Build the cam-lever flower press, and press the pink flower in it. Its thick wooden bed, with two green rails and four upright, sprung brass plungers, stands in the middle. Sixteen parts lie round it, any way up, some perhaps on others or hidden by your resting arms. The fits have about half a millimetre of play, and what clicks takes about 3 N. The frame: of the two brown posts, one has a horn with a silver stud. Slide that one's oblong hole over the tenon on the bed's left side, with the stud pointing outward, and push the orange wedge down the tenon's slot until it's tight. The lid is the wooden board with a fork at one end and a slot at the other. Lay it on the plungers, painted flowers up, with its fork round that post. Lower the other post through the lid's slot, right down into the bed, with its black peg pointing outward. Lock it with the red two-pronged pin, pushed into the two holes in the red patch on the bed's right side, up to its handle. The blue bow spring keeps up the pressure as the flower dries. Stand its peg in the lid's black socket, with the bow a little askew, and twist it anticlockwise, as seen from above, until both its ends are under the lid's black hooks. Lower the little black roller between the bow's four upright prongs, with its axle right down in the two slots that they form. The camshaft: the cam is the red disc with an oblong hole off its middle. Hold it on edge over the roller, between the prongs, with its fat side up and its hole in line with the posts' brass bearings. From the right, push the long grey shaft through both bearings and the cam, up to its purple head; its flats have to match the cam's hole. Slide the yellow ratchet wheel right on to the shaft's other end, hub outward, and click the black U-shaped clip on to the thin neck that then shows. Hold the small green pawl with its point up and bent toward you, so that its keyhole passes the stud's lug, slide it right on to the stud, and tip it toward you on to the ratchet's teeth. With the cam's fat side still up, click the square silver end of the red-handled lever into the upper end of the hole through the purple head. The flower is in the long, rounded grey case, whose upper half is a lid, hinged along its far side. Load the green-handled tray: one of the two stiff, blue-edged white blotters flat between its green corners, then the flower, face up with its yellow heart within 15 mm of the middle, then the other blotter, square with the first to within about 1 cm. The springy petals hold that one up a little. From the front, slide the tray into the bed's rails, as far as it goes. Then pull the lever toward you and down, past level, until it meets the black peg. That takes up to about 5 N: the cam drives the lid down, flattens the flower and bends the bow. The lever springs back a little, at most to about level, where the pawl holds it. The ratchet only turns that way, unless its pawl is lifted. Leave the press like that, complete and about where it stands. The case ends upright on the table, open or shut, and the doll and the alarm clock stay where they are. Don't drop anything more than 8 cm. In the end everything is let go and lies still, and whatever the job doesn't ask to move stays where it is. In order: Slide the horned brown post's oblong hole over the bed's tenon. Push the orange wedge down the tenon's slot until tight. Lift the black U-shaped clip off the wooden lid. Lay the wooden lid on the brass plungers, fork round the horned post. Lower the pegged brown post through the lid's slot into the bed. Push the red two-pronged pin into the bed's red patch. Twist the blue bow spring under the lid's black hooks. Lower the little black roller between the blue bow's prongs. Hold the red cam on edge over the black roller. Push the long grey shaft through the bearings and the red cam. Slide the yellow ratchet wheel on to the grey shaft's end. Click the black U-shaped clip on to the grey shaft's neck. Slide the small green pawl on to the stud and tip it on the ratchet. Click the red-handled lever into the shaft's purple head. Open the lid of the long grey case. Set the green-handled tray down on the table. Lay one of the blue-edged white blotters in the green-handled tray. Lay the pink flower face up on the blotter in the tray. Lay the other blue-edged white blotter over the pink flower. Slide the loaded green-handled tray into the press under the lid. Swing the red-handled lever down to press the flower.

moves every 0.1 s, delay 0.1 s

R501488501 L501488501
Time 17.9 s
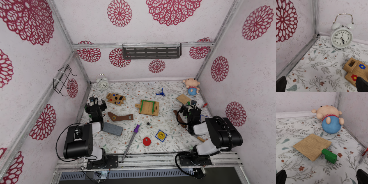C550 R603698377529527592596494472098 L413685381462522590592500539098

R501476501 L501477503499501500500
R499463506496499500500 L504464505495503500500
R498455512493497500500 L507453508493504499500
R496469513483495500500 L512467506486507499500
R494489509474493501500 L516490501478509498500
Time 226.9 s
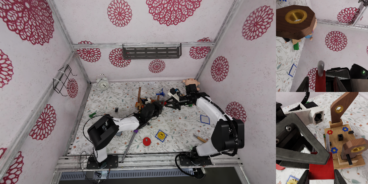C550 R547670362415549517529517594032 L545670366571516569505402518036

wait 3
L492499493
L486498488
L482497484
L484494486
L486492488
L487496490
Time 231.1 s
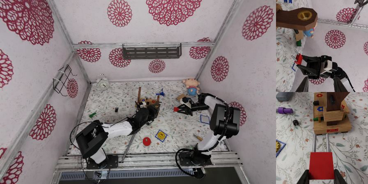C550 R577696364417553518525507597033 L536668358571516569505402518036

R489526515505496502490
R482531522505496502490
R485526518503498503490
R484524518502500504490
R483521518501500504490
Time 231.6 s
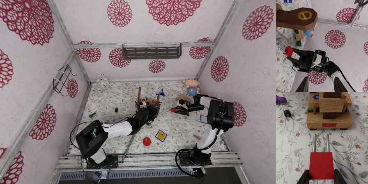C550 R573705370417553517519498598033 L536668358571516569505402518036

R480522518501500505490
R483519514499500505490
R486515511499501504490
R488512508499502504490
R488511505498501504490
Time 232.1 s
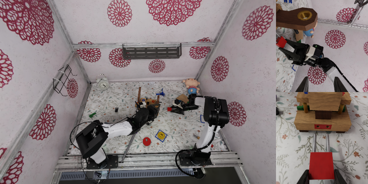C550 R566711376417552517517494598033 L536668358571516569505402518036

R490511502497501504490
R491511500496501505490
R492511499496501504490
R490511498496501504490
R490511497496501504490
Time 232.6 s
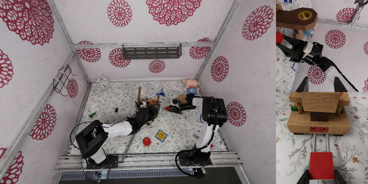C550 R563713378416552518517493598033 L536668358571516569505402518036

R491511497496501504490
R494509497496501504490
R496508497496501504490
R497507496496500504490
R497507495496500504490
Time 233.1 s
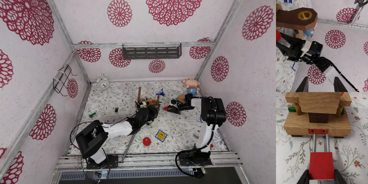C550 R562714378416551519518493598033 L536668358571516569505402518036

R497507495495500504490
R497506495496500504490
R498505495496500503490
R499502496498500502490
hold
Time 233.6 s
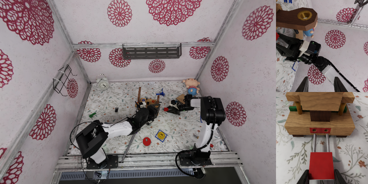C550 R561716377415550517518497598033 L536668358571516569505402518036

hold
hold
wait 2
R499501500
R497500501
R495500501499500499490
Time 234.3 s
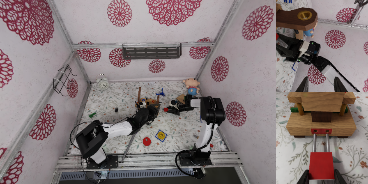C550 R561716377414549517518498598033 L536668358571516569505402518036

R494499502
R493499502
R494499503
R495499503
R494498503501500498490
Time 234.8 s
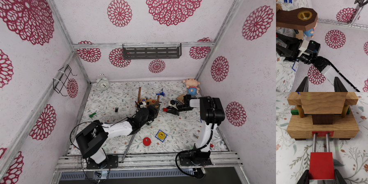C550 R559716377414549516519500598033 L536668358571516569505402518036

R494498503
R495498502
R496498501
R497498501
R497498501
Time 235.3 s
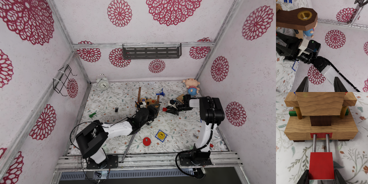C550 R558716377414549517519500598033 L536668358571516569505402518036

R497498500
R498498500
hold
hold
hold
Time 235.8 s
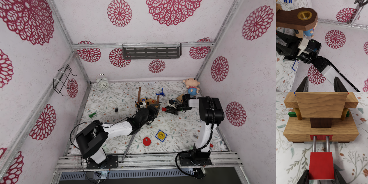C550 R557715378415550517518498598033 L536668358571516569505402518036

hold
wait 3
R498499500
R495499500499500502490
R494499500
R492499501
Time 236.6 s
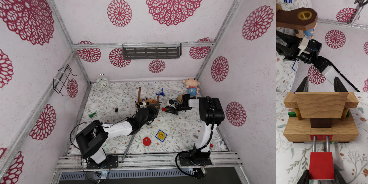C550 R557715378415551516519499598033 L536668358571516569505402518036

R489499501501498502490
R489499502502498502490
R488499502501498502490
R488499501
R489499501
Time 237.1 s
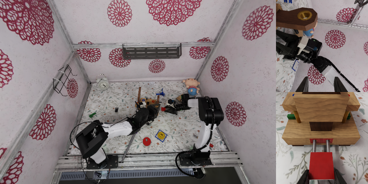C550 R555715378415551516518499598033 L536668358571516569505402518036

R488499501
R487499502
R488499501501499503490
R488499501501499503490
R487499501501499503490
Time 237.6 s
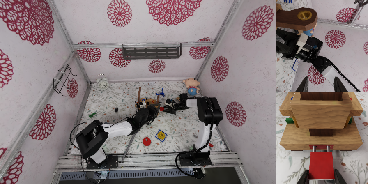C550 R552715379415551516518499598033 L536668358571516569505402518036

R489499501501499503490
R489497501502498503490
R488496500502498504490
R488496500502498504490
R489496499502498504490
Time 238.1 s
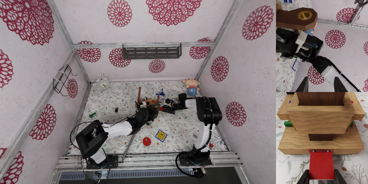C550 R550715379416551516518499598033 L536668358571516569505402518037

R492496499502498504490
R492496499502498504490
R492496499502497504490
R492496499502497504490
R493496499502497504490
R493496499502498504490
R493497498501498504490
R500500500500500500490
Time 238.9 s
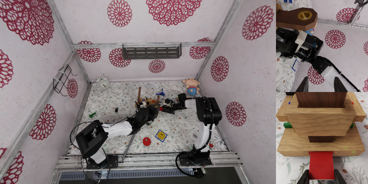C550 R550715379415550516518499598033 L536668358571516569505402518037

hold
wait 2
R499499501501500500514
R499499501501500500512
R500500501501500500511
R506501503
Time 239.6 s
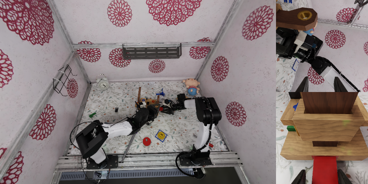C550 R547715378414549514516498599043 L536668358571516569505402518037

R508502504
R508502503
R514498502
R521494501
R525490500
R524486500502501499500
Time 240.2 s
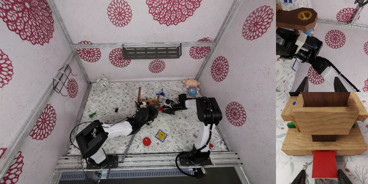C550 R553715377415550516519501598043 L536668358571516569505402518037

R514486502503499499500
R507489502503499500500
R501491512501500497505
R500490521498502494505
R502488536496507489500
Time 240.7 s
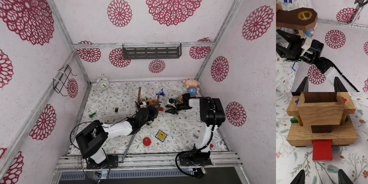C550 R556711379415551517520501598048 L536668358571516569505402518037

R504492543492511484500
R504503530491510486500
R507511530488513485500
R509517532485516484500
R510516542486519482500
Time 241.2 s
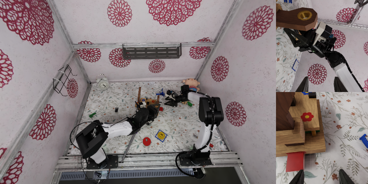C550 R557705393425563523531503595048 L536668358571516569505402518037

R510512546488521482500
R512512543489523482500
R513515539490523483500
R512517529491519486500
R511516525493518488500
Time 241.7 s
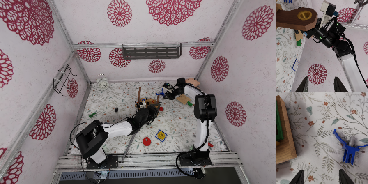C550 R558704409443576531552504585048 L536668358571516569505402518037

R510515523494516490500
R509512523496515490500
R508511522498513491500
R507511517498510492500
R507511516499509493500
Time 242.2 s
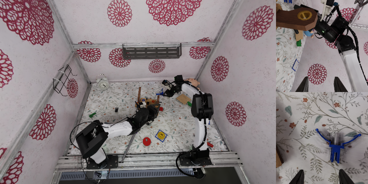C550 R559705415454581535564503577048 L536668358571516569505402518037

R507510516499509493500
R506510516499509493500
R505509517500508494500
R505509516500507494500
R505510512500506495500
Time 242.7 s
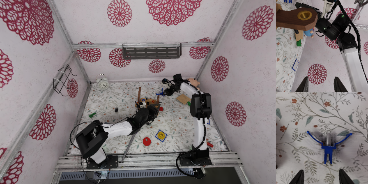C550 R560704418460583538570501572048 L536668358571516569505402518037

R504510510500504495500
R503510508500503496500
R503510508501502496500
R502509509501502496500
R502508508501502497500
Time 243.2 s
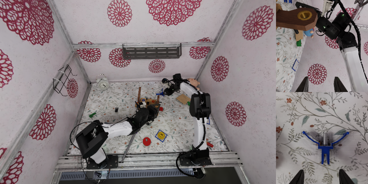C550 R561706419463585538572500570048 L536668358571516569505402518037

R501504507
R501500505
R501497504
R500497503
hold
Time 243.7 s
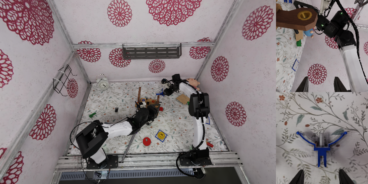C550 R561707421465585539573498569048 L536668358571516569505402518037

hold
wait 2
R499509501
R497516502499499501500
R497521502
R496523500
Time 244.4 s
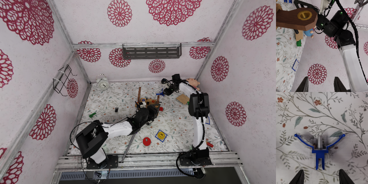C550 R561710422465585540573498569048 L536668358571516569505402518037

R496520500
R495516500
R496514498
R496515497
R496515497
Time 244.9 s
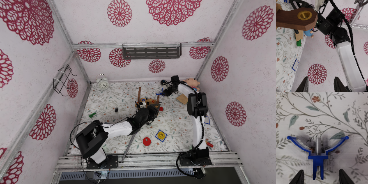C550 R560714424465584540572497569048 L536668358571516569505402518037

R496516497
R496517496
R496514496
R497511496
R498509495
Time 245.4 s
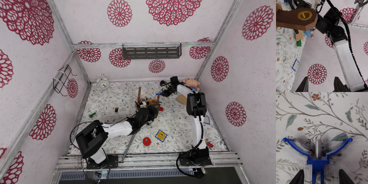C550 R560716424464584540572498569048 L536668358571516569505402518037

R498508495
R498508494
R499508494
R499508494
R499507495
R499505497
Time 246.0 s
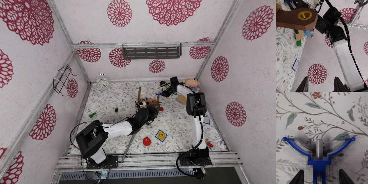C550 R560718423465585539572498569048 L536668358571516569505402518037

R499502498
hold
hold
hold
hold
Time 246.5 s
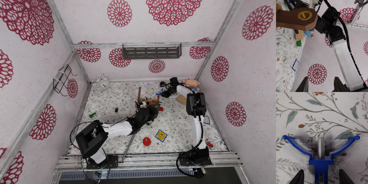C550 R559719423464585538572499569048 L536668358571516569505402518037

R500499500500500500460
R500499500500500500460
R500499500500500500472
R500499500500500500485
R500499500500500500486
